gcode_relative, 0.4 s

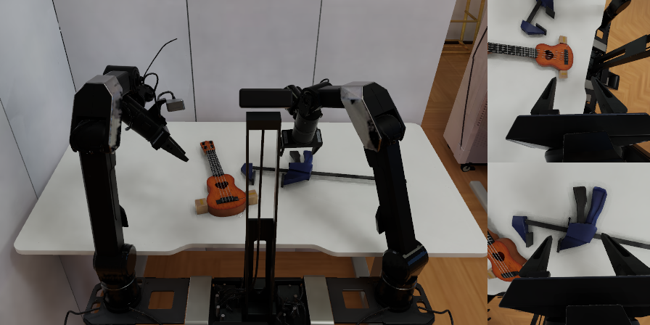R 358 -118 88, 40 5 -92, 8 -100 -1, 88. L 226 189 177, -8 -71 -70, -91 -24 35, 69. Camera -661 37 822, 80 0 -60, 0 -100 0

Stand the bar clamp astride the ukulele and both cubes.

T1 G91 G1 X12.8 Y-9.3 Z-7.1 A-0.5 B4.3 C-7.2 S89.9
T2 G91 G1 X0.0 Y0.0 Z0.0 A0.0 B0.0 C0.0 S69.9
